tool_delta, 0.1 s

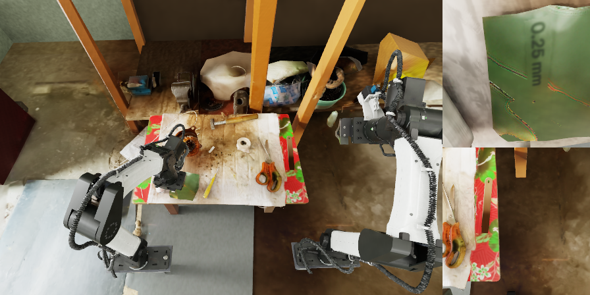R 371 594 399, -1 87 50, 100 1 0, 94. L -191 869 350, 0 100 1, 97 1 -24, 8. Camera 916, -1 86 51, 100 2 0

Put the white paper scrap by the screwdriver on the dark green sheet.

R500500500 L497502521500498498496
